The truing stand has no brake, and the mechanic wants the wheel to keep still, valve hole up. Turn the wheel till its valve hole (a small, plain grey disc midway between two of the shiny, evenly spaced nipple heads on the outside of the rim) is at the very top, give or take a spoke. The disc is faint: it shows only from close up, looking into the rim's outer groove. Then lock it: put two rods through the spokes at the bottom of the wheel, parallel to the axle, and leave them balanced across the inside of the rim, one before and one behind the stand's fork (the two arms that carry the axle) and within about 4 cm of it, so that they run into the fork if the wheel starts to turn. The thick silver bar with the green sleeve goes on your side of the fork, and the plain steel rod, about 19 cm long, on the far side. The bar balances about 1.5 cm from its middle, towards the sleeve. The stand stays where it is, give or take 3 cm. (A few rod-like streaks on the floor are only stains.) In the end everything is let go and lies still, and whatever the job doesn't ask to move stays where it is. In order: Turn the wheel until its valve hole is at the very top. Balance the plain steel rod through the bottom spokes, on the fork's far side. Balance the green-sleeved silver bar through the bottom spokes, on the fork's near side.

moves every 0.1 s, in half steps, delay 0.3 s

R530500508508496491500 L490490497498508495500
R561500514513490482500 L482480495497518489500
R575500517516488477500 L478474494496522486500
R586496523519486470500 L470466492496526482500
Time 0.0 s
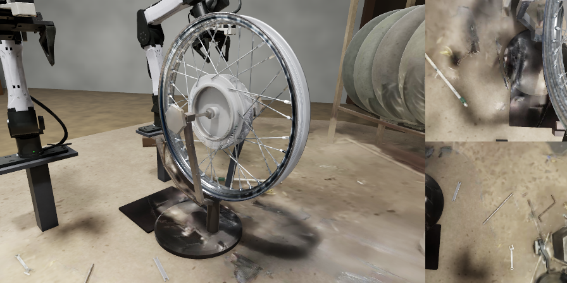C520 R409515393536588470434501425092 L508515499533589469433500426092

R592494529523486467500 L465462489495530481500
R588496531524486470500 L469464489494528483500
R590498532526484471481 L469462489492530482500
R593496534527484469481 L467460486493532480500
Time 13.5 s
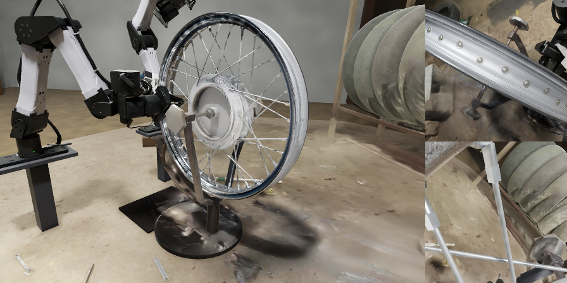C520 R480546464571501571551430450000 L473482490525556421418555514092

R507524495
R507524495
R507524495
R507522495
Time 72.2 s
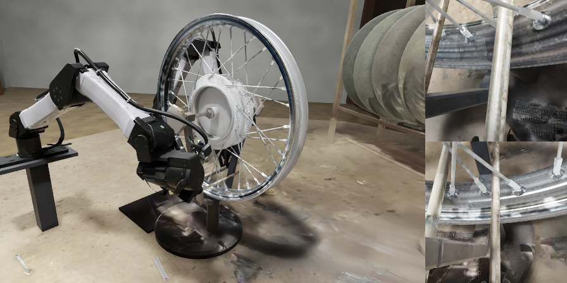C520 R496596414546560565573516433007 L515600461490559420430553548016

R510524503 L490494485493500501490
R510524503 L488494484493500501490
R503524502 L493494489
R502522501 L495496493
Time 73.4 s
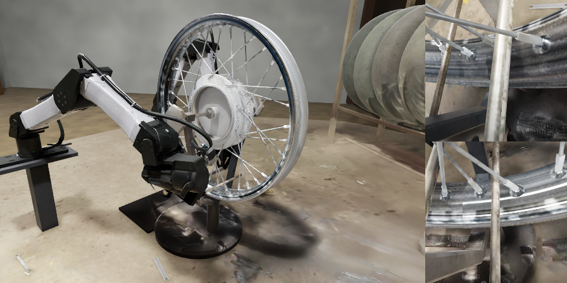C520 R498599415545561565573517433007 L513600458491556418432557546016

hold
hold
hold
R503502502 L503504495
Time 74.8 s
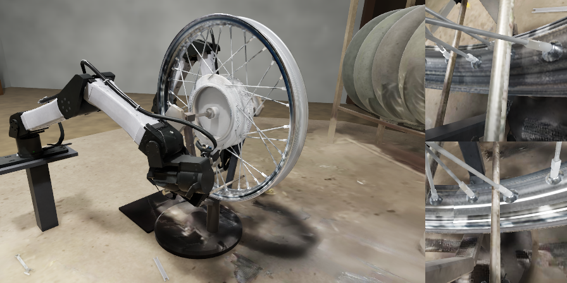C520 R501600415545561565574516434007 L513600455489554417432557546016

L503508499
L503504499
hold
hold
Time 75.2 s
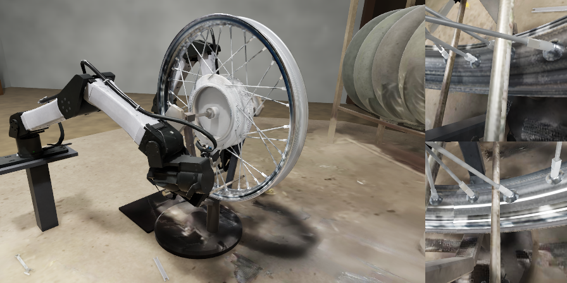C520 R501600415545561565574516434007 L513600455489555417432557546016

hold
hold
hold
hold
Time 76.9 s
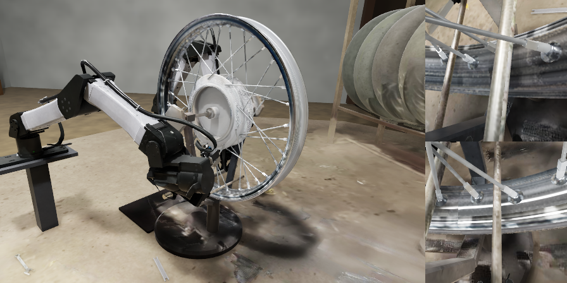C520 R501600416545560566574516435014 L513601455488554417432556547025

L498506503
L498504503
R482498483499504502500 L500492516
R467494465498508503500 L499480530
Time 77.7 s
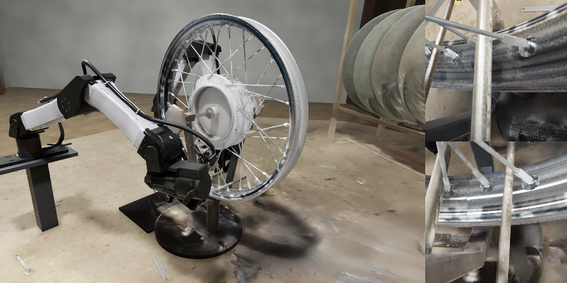C520 R497604416543561567573520435019 L512602458486558419430552549031

R454454439491516488521 L545450546493498496514
R450460446493516489510 L555444545492498493507
R466464458494512490500 L551446524489500487500
R472464461494512490540 L546448517487500486539
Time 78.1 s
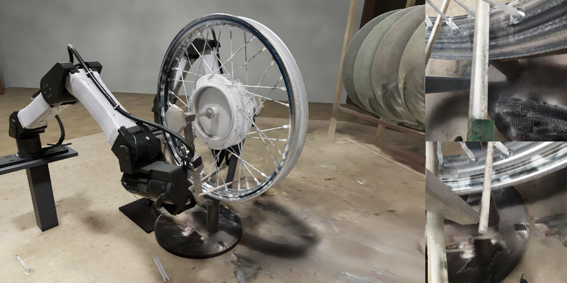C520 R489600406551561561568516428035 L514601469486561422425544549041

R475464467494510490540 L539454517489498491539
R473462471496510491521 L539456520491496492518
R477462468497510489500 L539456516491498492500
R478462469499508490500 L535458511491498492500
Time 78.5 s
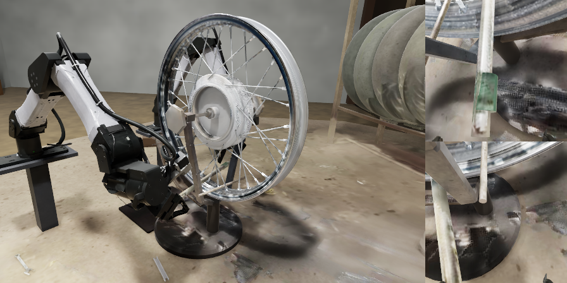C520 R483599401556560557564512424070 L518599476486562423423542547073

R482464476499506490500 L536460509489498491500
R483464477499506490500 L532462509491498492500
R484464479497506489500 L530464508491498492500
R485462478497506489500 L530466508492498493500
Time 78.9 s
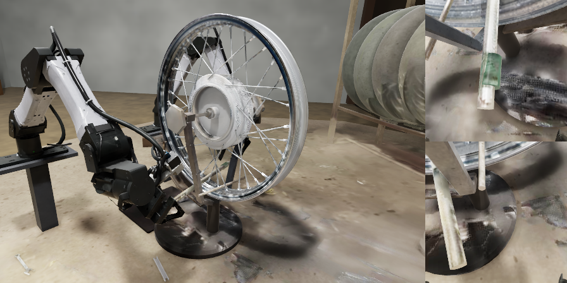C520 R480598398559560554561510422081 L521597479486562423421540546082

R489464480498506492500 L528468504492498493500
R494466483498504492500 L527470501491498492500
R496468486498504492500 L522472498491498492500
R495468488498502492500 L520472497492500493500
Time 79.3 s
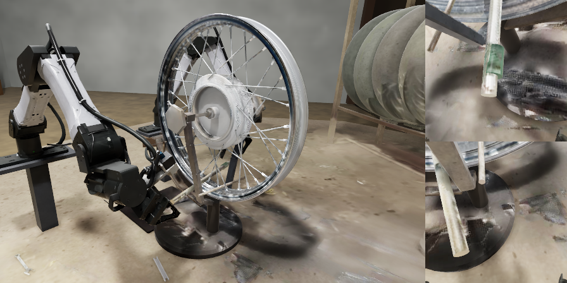C520 R478598397561559553560510420081 L522596482487562423420540545082

R495468488497502494500 L521472496491500495500
R496468486497504494500 L521472496491500492500
R497472489498502495500 L518476496492498493500
R498484495 L508484498495498497500
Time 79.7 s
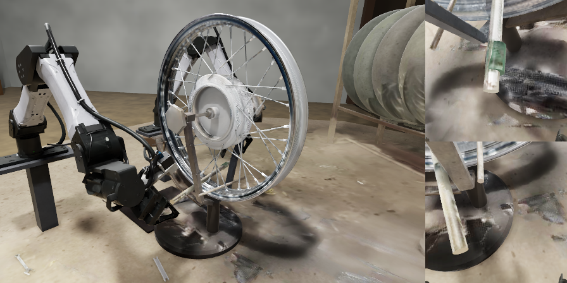C520 R478597396562559553560509420081 L523596482487562422420540545082

L505486498
L505490498
L504494498
L503498499
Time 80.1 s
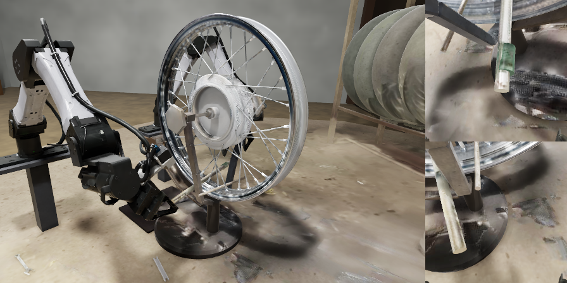C520 R477593394564557551559506419081 L524594482488560421421542544082

hold
hold
hold
R486510517498494499500
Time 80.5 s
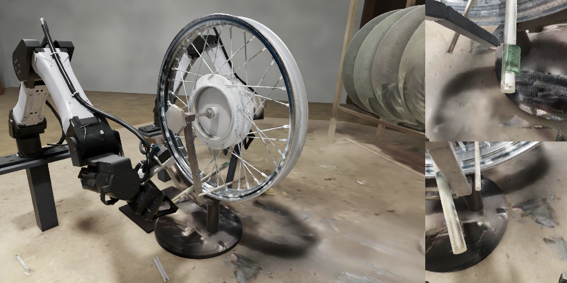C520 R477593394564557551559506419081 L525593482489559420421544543083

R471520534496488500500
R462526547494484499508
R464522551490482497508
R476516546490484494506
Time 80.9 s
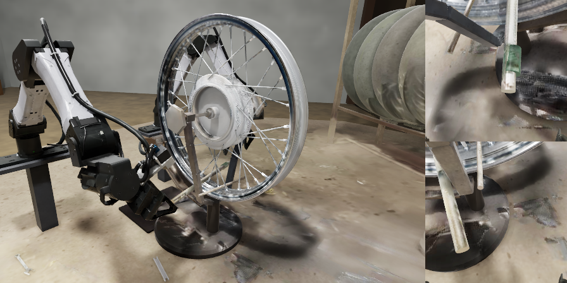C520 R476594396563557552560507420081 L525592482489559420421543543083

R489512544490484494500
R508510543491488495500
R520510541493492496500
R525508537
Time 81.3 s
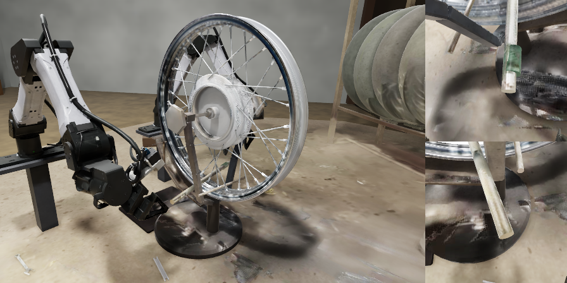C520 R469598403559558556565506424090 L525592482489559420421543543083

R523506536
R517506526
R515506522501502507500
R515506518499502506500
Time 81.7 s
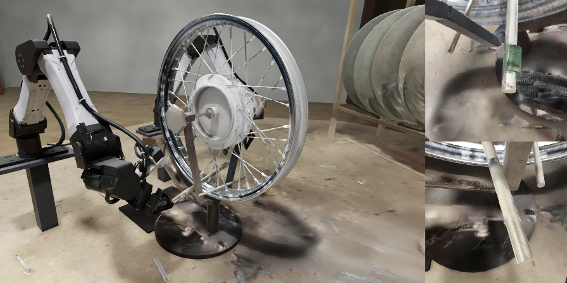C520 R472599408559558557569500428091 L525592482489559420421543543083

R515508518
R515508518
R510510515499502506500
R506510510499502506488
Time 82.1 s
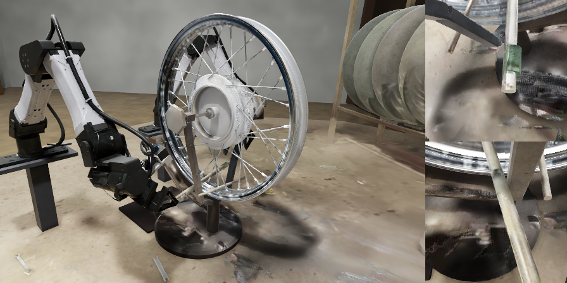C520 R474599411559557557569501428091 L525592482489559420421543543083

R503510506497502505488
R502510505497502505481
R501510507497502505486
R501510507497502505480
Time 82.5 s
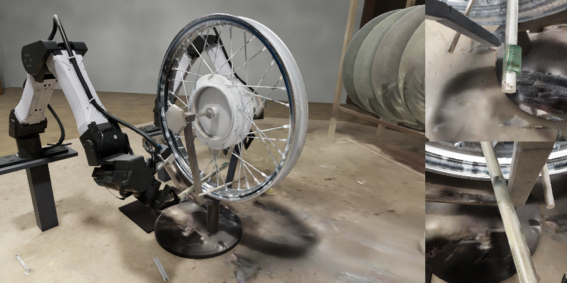C520 R475599413558557558569502428082 L525592482489559420421543543083

R498506508498502503486
R499504506496502502483
R499502506496500502489
R502500505496500502485
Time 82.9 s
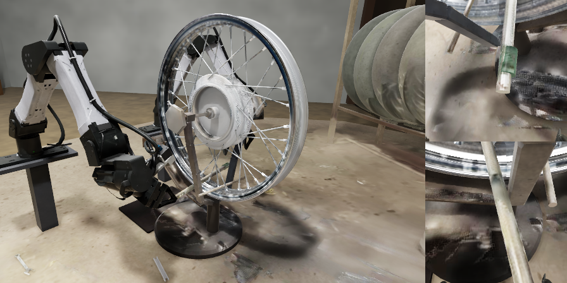C520 R475600413558558557569502428056 L525593482489559420421543543083

R502500505497500501490
R502500505499500502488
R502502505499500502492
R502502504499500502491
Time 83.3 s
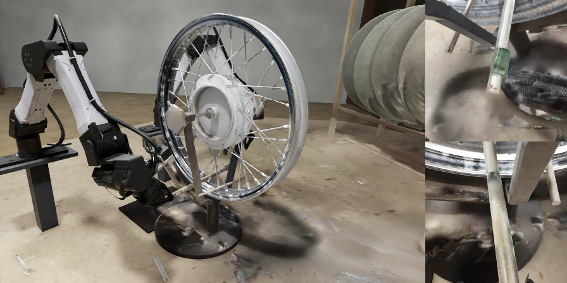C520 R474600414558558557569502427035 L525593482489559420421543543083

R501500503499500502495
hold
hold
hold
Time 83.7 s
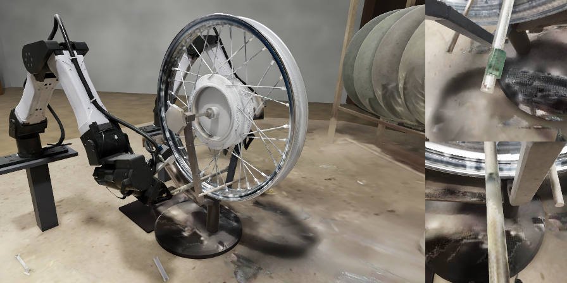C520 R475601414558559557569502428021 L525593482489559420421543543083

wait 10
R500502500500500500508
R500502500500500500508
hold
hold
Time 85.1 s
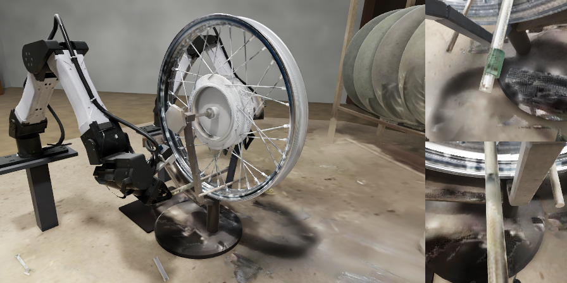C520 R475600414558559556569502427023 L525593482489559420421543543083

hold
hold
R500500500500500500510
R500500500500500500510
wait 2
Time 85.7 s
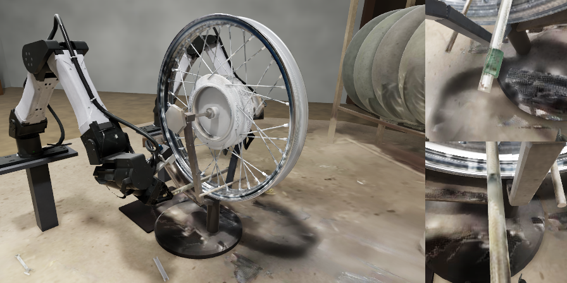C520 R475600414558559556569502427031 L525593482489559420421543543083

hold
hold
R486498485500500500512
R473496471500500500512
R464490459499502497519
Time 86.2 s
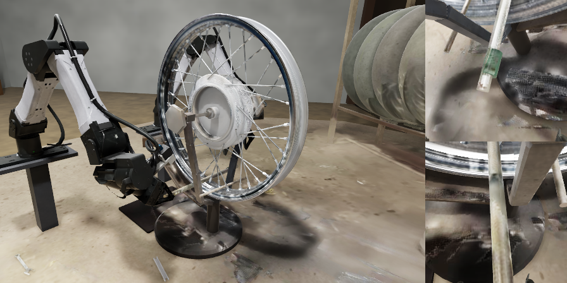C520 R475600414558559556569502427038 L525593482489559420421543543083

R466482446497504494514
R473480455496502491507
R479478468497502489520
R483478474500504488519
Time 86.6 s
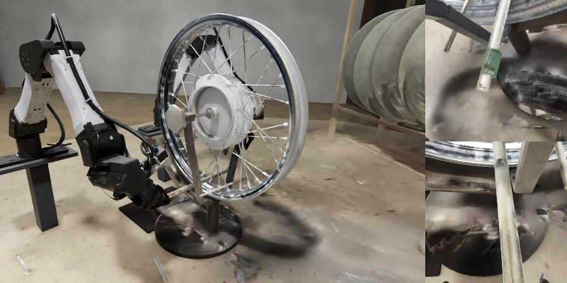C520 R470601411557560557568505427059 L525593482489559420421543543083

R482480478503504490509
R484480479502504492500
R488480481502504492500
R488480484502504492500
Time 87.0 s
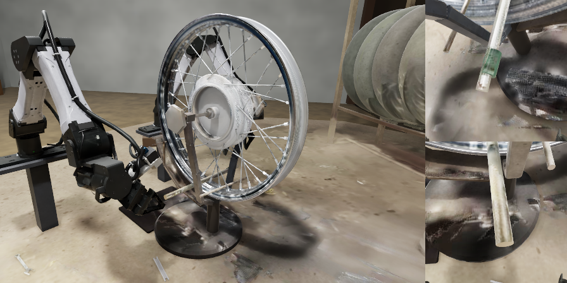C520 R466599406559560554565503424081 L525593482489559420421543543083

R488482484503504490500
R488482484505504491500
R492484486502504492500
R497484489502502492500
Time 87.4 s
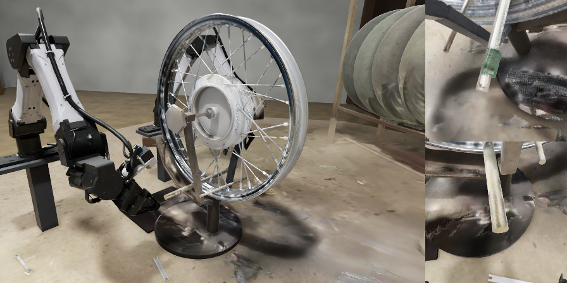C520 R464598404561559553564503423082 L525593482489559420421543543083

R499486493502500492500
R502488492502500492500
R502488492502500492500
R502488492501500494500
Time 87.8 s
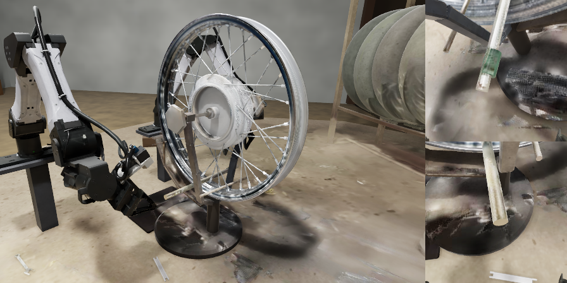C520 R463598403562559552562504422082 L525593482489559420421543543083

R501490494501500494500
R503492495
R502494497
R502496497
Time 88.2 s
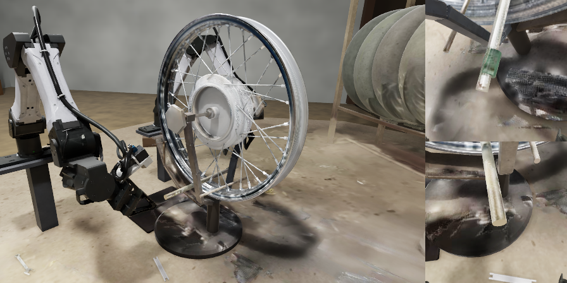C520 R463597403563557553562503422082 L525593482489559420421543543083

R504496498
R502498497
R502498497
R502498497
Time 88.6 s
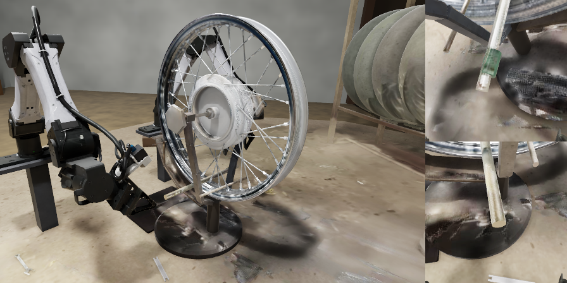C520 R463596403564556553562503422082 L525593482489559420421543543083

R502498497
hold
hold
hold
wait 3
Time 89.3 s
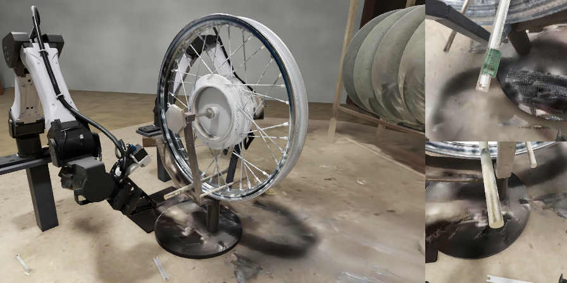C520 R463596402564556553562502422082 L525593482489559420421543543083

hold
hold
hold
hold
